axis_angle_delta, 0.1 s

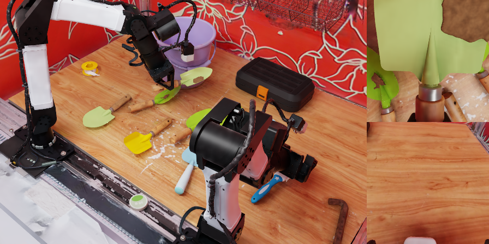R 351 -318 69, 88 -19 -44, -15 -98 13, 92. L 328 106 119, 30 -23 -93, -50 -87 6, 21. Camera -440 -563 856, 59 47 -66, 63 -78 1

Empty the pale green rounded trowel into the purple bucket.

right position: 0.0 0.0 0.0; rotation: 0.69 -0.35 -0.64 0.1
left position: -0.1 0.1 6.4; rotation: -0.35 0.46 0.82 13.8; gripper: 1.0
